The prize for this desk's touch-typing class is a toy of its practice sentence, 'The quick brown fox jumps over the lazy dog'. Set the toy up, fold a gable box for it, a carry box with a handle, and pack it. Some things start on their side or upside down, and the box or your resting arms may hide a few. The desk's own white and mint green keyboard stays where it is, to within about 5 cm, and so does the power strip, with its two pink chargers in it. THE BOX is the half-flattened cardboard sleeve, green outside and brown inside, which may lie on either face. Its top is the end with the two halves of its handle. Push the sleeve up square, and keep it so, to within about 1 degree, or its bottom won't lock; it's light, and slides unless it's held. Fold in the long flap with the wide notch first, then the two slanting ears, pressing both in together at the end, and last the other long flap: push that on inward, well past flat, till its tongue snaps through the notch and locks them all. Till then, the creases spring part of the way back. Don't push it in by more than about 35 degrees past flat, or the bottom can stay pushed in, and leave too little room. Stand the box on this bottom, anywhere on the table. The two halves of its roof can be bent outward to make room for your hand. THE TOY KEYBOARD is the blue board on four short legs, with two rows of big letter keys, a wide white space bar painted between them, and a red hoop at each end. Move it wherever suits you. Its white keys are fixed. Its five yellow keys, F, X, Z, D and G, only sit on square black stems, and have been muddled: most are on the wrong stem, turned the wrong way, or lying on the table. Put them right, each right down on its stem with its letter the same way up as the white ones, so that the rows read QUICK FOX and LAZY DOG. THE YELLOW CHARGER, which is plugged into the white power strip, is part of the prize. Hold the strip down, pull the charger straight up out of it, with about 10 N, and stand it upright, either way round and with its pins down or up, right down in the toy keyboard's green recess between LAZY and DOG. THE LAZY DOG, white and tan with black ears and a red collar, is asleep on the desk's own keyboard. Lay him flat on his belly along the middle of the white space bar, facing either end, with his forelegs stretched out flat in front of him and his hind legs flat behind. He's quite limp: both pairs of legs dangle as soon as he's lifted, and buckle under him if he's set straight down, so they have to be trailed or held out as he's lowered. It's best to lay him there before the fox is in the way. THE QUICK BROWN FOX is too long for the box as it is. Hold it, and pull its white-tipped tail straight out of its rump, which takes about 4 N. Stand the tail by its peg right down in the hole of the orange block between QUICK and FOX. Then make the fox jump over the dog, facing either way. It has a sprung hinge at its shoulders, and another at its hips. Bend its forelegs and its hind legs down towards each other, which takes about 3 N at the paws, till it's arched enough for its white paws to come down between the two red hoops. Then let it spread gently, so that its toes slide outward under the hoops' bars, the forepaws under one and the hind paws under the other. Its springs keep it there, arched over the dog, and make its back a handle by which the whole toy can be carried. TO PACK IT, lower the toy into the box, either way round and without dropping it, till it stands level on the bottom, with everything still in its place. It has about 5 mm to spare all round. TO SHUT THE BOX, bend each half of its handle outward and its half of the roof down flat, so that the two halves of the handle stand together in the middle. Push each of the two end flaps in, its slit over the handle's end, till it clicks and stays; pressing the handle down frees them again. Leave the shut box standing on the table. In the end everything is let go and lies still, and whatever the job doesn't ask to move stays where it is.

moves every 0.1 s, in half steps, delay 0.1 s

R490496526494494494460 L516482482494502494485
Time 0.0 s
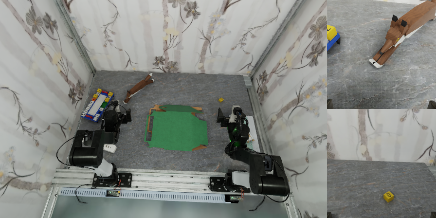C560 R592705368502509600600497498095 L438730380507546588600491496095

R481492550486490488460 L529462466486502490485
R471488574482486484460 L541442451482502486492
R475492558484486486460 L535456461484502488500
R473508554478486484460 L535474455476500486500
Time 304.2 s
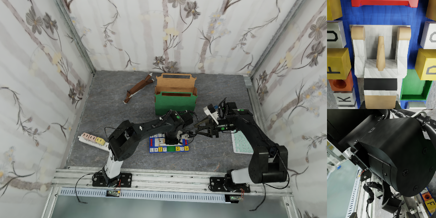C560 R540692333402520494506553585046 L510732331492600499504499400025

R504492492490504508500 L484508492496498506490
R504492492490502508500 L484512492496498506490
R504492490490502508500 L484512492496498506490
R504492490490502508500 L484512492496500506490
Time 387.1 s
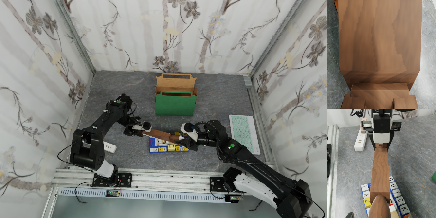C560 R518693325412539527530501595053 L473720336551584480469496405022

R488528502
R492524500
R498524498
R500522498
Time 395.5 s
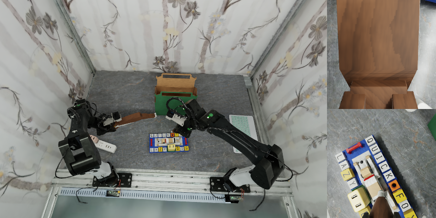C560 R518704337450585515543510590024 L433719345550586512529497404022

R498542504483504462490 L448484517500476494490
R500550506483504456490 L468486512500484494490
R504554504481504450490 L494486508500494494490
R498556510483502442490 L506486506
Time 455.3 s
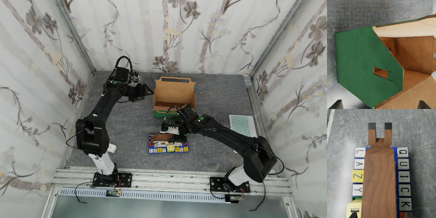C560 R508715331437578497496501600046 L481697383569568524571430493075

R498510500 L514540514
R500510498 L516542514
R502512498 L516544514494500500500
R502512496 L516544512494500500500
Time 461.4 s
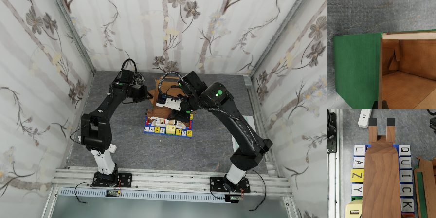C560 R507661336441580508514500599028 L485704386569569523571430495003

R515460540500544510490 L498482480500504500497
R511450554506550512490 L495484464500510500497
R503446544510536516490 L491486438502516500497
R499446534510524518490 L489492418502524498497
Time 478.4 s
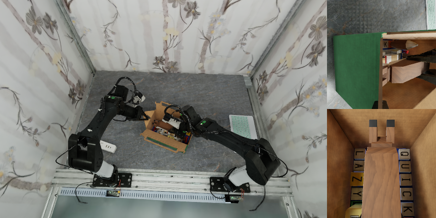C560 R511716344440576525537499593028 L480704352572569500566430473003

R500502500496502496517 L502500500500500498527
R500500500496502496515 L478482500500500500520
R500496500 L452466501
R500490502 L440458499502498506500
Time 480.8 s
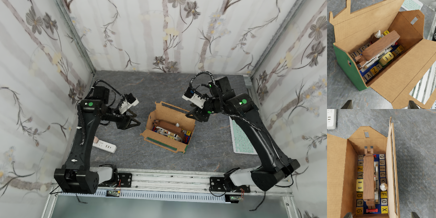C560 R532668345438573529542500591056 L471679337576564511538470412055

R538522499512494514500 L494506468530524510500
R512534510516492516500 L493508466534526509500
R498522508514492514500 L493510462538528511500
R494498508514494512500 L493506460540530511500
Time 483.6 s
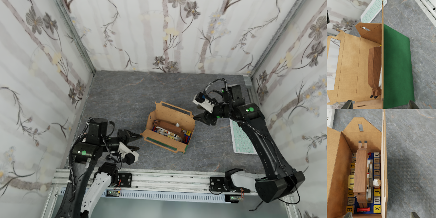C560 R539675346432566532540497592056 L475681312582552524472572437055

L488522514500490510500
L490522512500492510500
L490522514498490510500
L490522514498490510500
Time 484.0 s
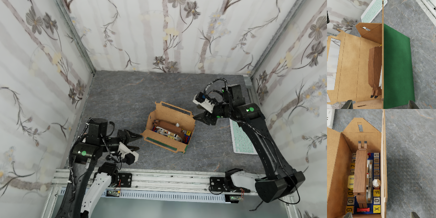C560 R539674346432566532540497592056 L475681312582552524473573437055

L488522514498490512500
L488522512500492512500
L488522512500492512500
L490522512500492510500
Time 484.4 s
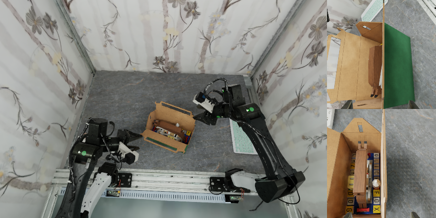C560 R539674346432566532540496592056 L475681312582552525473572437055

L490522512500492510500
L490522512500492510500
L490522512498492510500
L490522512498492510500
L490518510500494510500
L492516508500494508500
L492516508500494508500
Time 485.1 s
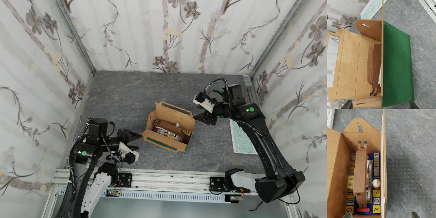C560 R539674346432566532540496592056 L475682312581553525473572436055

L492516508500494508500
L492514508500494508500
L492514508500494508500
L492514508498496508500
L494514508498496508500
R486506512 L506526516498494508500
R476512522 L516536524500494508500
R476514524 L514536526500492506500
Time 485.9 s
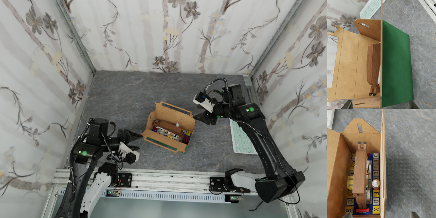C560 R539674347432565533540496592056 L476684312581554524472571436055

R474522522 L512528532502488506500
R476524516 L513518534504486506500
R476526514 L516518528504490506500
R484528510496502498500 L508516528504488506500
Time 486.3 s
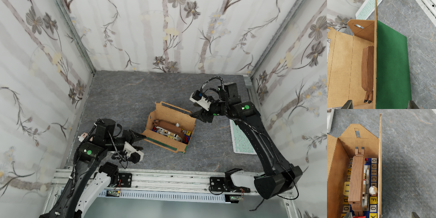C560 R535674350430564533538495592056 L479687313581555523470570435055

R488536510492504496500 L504516528504488504500
R488540508492504496500 L504516528504488504500
R486544506490504494500 L508518524504490506500
R484544506490502494500 L510518522504490506500
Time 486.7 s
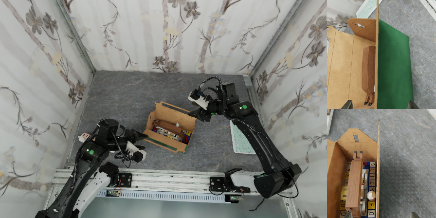C560 R534675351430563534539494592056 L481689315580555524471571435055

R486542506492504494500 L510518524504490506500
R490540504492504494500 L504516524502490504500
R494536502492504494500 L500512524502490504500
R498530502492504496500 L496508522504490504500
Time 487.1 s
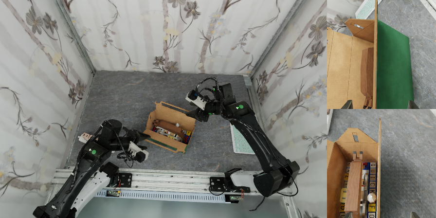C560 R532677352430563533538494592056 L483690315580555524471570435055

R498530500492504496500 L496508520504490506500
R498532500492502494500 L494510518504492506500
R498532500492502494500 L494510516502492506500
R498532498492502494500 L496510516502492506500
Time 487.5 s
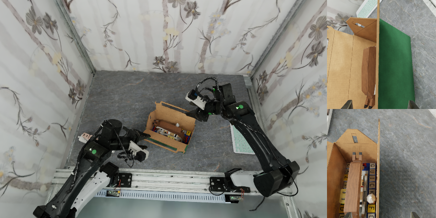C560 R532677352430563534539494592056 L483690316580555525472571435055

R498532498492502494500 L496510516502492506500
R498532498492502494500 L496508516502492504500
R500532498492502494500 L496508514504494504500
R500530498492502494500 L496508514504494504500
R498532498492502494500 L496508514504494504500
R498532498492502494500 L496508514504494504500
R498532498492502494500 L496508514502494504500
R500532498492502494500 L496508514502494506500
R500532498492502494500 L496508512502494504500
R498528498492502496500 L496508512502494504500
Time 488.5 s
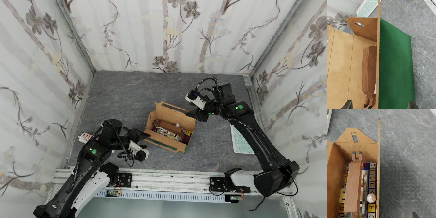C560 R532677352430563533539495592056 L483690316580555525472570435055

R498524498494502496500 L496506512504494504500
R498522498494502496500 L496506512502494504500
R498522498494502496500 L496506510502494504500
R500520498494502496500 L496506510502494504500
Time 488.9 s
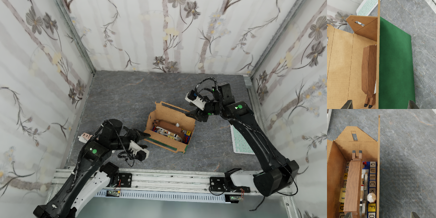C560 R532678352430564533539495592056 L483690316580555525472571435055

R500520498494502496500 L496506510502494504500
R500520498494502496500 L496506510502496504500
R500520498494502496500 L496506510502496504500
R500520498494502496500 L496506508502496504500
R498520498494502496500 L496506508
R500516498 L496506508
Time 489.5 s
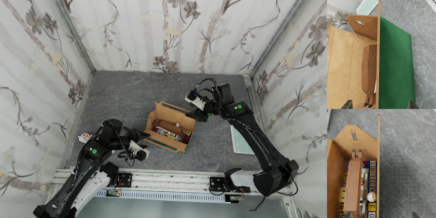C560 R532679352431565533539496592056 L483690317579555526472571435055

R500508500 L496506508502496504500
L496506508502496504500
L496506508502496504500
L496506508502496504500
L498506508
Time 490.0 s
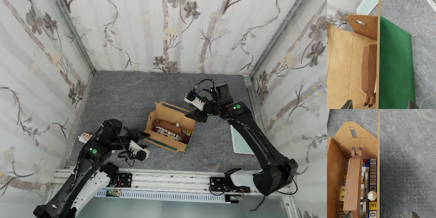C560 R531680352432566532540496592056 L483691317579555526472571435055

L498504506
L500504504
hold
R502506496
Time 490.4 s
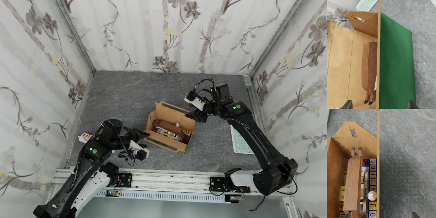C560 R531680352432566532540496592056 L482691317578556528472571435055

R502510496
R502510496
hold
R500494500
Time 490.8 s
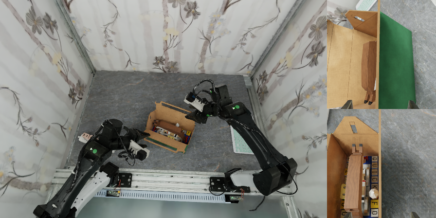C560 R532683351432567531540498592056 L483691317578556528472571435055

R500492502
R500486502506500502460 L498498500500500500460
R500480502506500502460 L498498500500500500460
R500480502506500502463 L498498500500500500462
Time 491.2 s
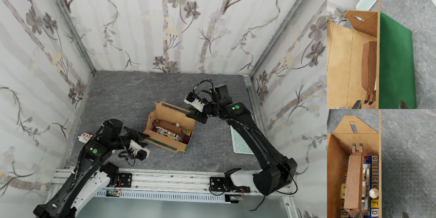C560 R532683351433567531540498592027 L483691318578556528472571435027

R500480502506500502483 L498498500500500500484
R498480502
R498480502
R500480502
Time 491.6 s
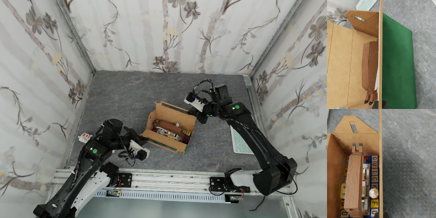C560 R532683351433567531540498592003 L483691318578556528472571435003

R500480502
R500480502
R498480502
R498480502
R500480502
R500480502
R500480502
R500480502
R500480502
R498482502
R498482504506500502498
R498484504506500502498
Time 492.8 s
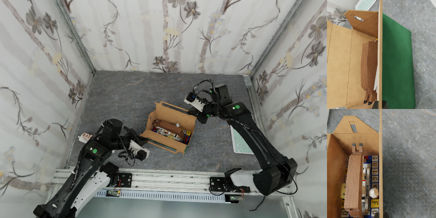C560 R532683351433567530540498592003 L482691317578557527472570435003

R498484504506500504498
R498484504506500504498
R498486504506500504498
R498486504506500504498
R498486504506500504498
R498486504506500504498
R498484506506500504498
R498486504506500504498
R498494500502498504498 L504494504494500502497
R496502494500498506498 L508488510488500504497
R494502488496498506498 L512480520482500506497
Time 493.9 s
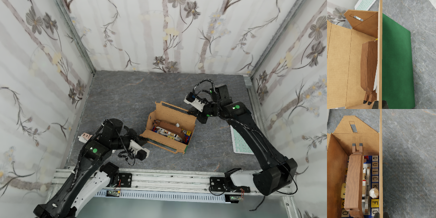C560 R532683351433568530540498592003 L483691318577558526471569434003

R490504482492498508498 L514478526476500508497
R488506476488500510498 L517478534472500510497
R486510470484500512498 L519482540466500513497
R483514462480500514498 L521488546462500515497
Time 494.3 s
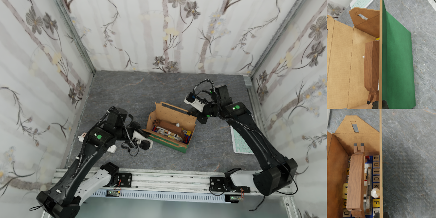C560 R532683350433568530540500592003 L486686324574564519468559426003

R481518460476500516498 L521496548456500517497
R479526462472500516498 L521510548450500519497
R479532462470498516498 L521518548448498521497
R479538464472498516498 L517528542454498519497
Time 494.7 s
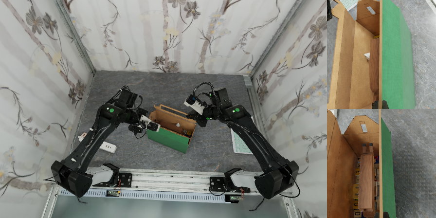C560 R531684346430567526541508591003 L491685335568573505463540416003

R479542466476498514498 L515534534460498515497
R484536476482498510498 L504526516472498510497
R486534482488498508498 L502528510482498506497
R488534484492498506498 L502530506488498504497
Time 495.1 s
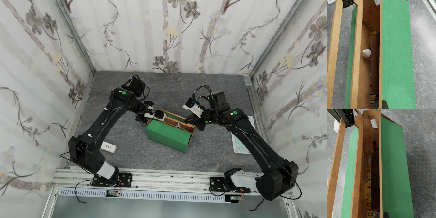C560 R529688343427566520541517590003 L494689343563578492461523411003

R490534484492498506498 L502530504492498502497
R492532488494498504498 L502536506492498502497
R492528492496498504498 L502538506492498502497
R492528492 L502540506492498502497
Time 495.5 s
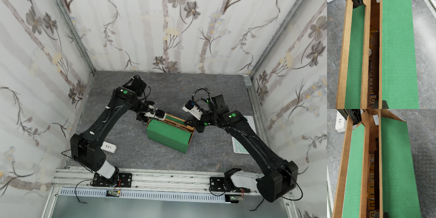C560 R528691341427565519540519589003 L495691344562578492461522411003

R494526494 L500536504492498502497
R494524494 L500536502492498502497
R494526494 L500536500492498502497
R494528494 L500538500492498502497
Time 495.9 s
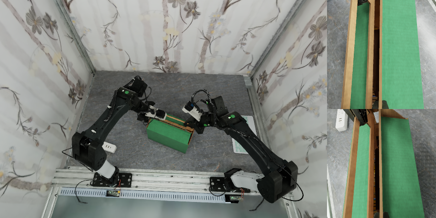C560 R528693340427565519540520589003 L495693345562578492461522411003

R494524496 L498536498492498502497
R496520498 L498530498492498502497
R496518498 L498526496492498502497
R496518498 L498524496492498502497
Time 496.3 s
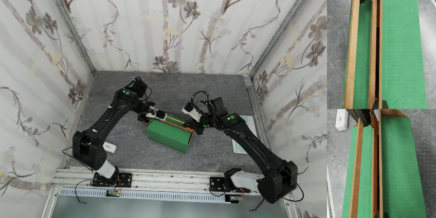C560 R528694340426565519540520589003 L495695346563578492461522411003

R496516498 L498524496492498502497
R496516498 L498522496492498502497
R496516498 L498522494492498502497
R496516498 L498522494492498502497
R496516498 L498522494492498502497
R496514498 L498522494492498502497
R498508500 L498522494492498502497
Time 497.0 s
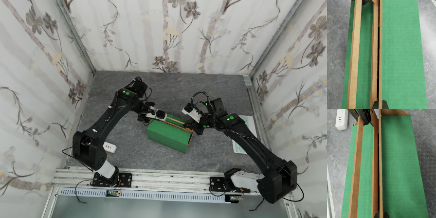C560 R528695340426565518540521589003 L495695346563578492461523411003

R498504500 L498518494492498502497
L496514494492498502497
L496514494492498502497
L498514494492498502497
L498514494492498502497
L496514494492498502497
L498514494492498502497
L498514494492498502497
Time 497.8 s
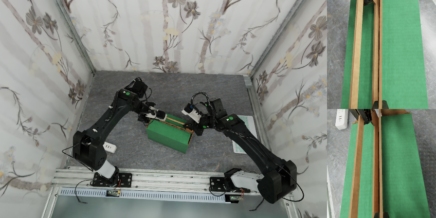C560 R527696340426565518540521589003 L495696346563578492461523411003

L498514494492498502497
L498514494492498502497
L498514494492498502497
L498514494492498502497
L496512494492498502497
L496506492492498502497
L496502494494498502497
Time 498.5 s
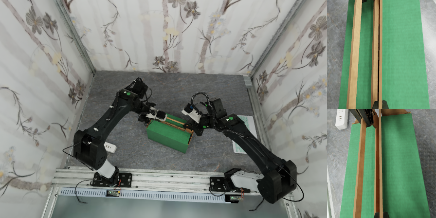C560 R527696340426565518540521589003 L495698346562578491461521411003

L498500494
L498500494
R498498500500498500514 L498500494496498500514
R498498500500498500510 L498500494496498500509
R500500500498500500507 L498500494496500500507
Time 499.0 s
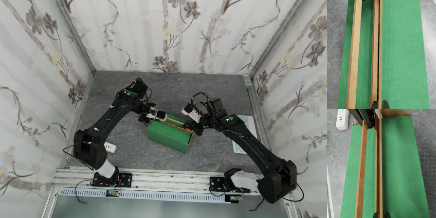C560 R527695340425563518539520590010 L495698346562578491461520410009

R506508496494502496500 L498496496
R508514492490504494500 L498496496
R510516492490504492500 L498494496
R512518490488504490500 L500492496
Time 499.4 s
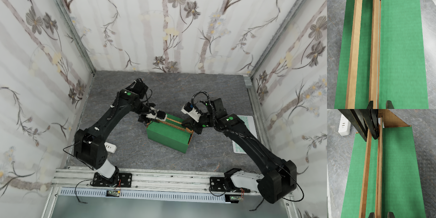C560 R526694341423560519537518591013 L495699346562578490462519410012

R520498488488504490500 L494470496
R528476486488504490500 L486446498
R532456484488504490500 L482424500
R538444483488504492500 L480414500
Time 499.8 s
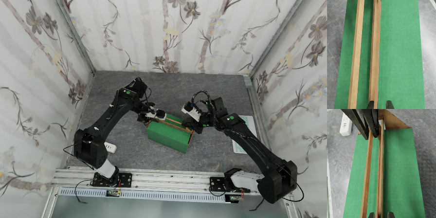C560 R526691341423560519536518591013 L494696346561578490463518409012

R526472480484504478540 L464454505490500496520
R510502476479502464540 L446498511478498494520
R506524478477504464540 L452518509476498494511
R504542480475504454524 L454524513476498490500
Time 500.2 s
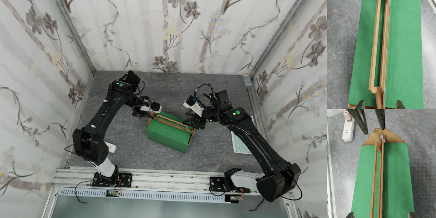C560 R526681342424562519535515592057 L488691351563577489467514407032

R510544484477508450515 L458516511480498484500
R512534486481508456500 L468506506484500484500
R516532484485508456500 L466508509486498484500
R522532484485510456500 L474506502486498484500
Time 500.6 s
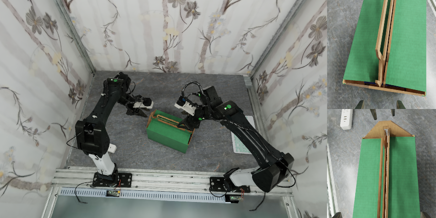C560 R522683341433572515535514593076 L480696355567572484473504404032

R520530488487508458500 L476504502488498484500
R520530488485510460500 L478504502488498486500
R522530488487510456500 L490500496492500488500
R520528486489508454500 L500494490496504492500
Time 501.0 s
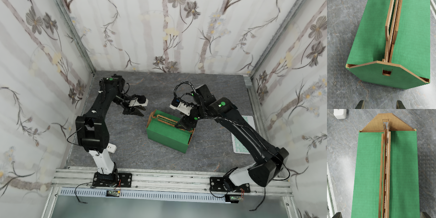C560 R519684341441580514536510593076 L475699358572568483477499403032

R518526486491508454500 L504488486498504494500
R522528486491508454500 L504488486498504494500
R526528488491508452500 L504488486498504496500
R528528488491508452500 L504490486498504496500
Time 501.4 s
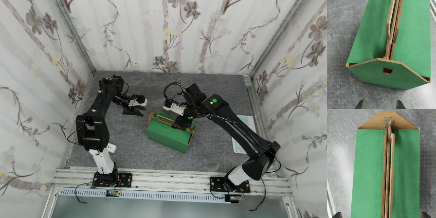C560 R515684341451586514535504594076 L475699358573566482477499403032

R532526488491510456500 L502490486
R538524485491510464500 L502490486
R544520485492510470500 L502490486
R542518485492510474500 L502490486
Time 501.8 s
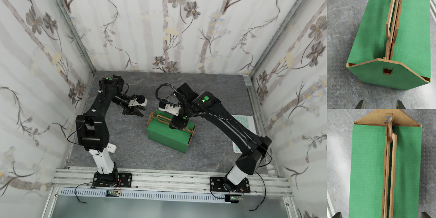C560 R514686342460591514535500594076 L475699358573566482477499403032

R538516485492510478500 L502490488
R536514485492508480500 L502492490
R534514485492508480500 L502492492
R534514485492508480500 L502494494
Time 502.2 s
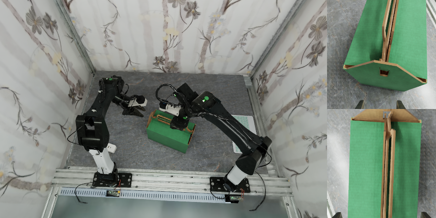C560 R515686342462591515536500593076 L475699357573565481476499403032

R534514485492508480500 L502494496
R534514485492508480500 L500494496
R534514485492508480500 L500494496
R530514486492506482500 L500494496
